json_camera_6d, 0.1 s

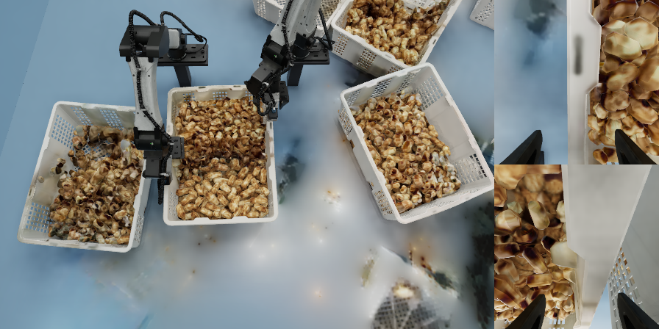R -253 -44 1202, -1 9 100, -100 5 -1, 69. L 76 -198 1259, 0 54 84, -100 4 -3, 70. Camera 1292, 1 -31 -95
{"right": {"position": [-0.253, -0.044, 1.202], "rotation": [0.049, 0.995, -0.086, -0.999, 0.048, -0.015], "gripper": 0.069}, "left": {"position": [0.076, -0.198, 1.259], "rotation": [0.049, 0.839, -0.542, -0.999, 0.041, -0.026], "gripper": 0.070}}

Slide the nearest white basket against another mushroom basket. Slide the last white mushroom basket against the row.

{"right": {"position": [-0.257, -0.043, 1.173], "rotation": [0.046, 0.992, -0.114, -0.999, 0.043, -0.027], "gripper": 0.070}, "left": {"position": [0.092, -0.211, 1.221], "rotation": [0.072, 0.847, -0.527, -0.997, 0.068, -0.026], "gripper": 0.070}}
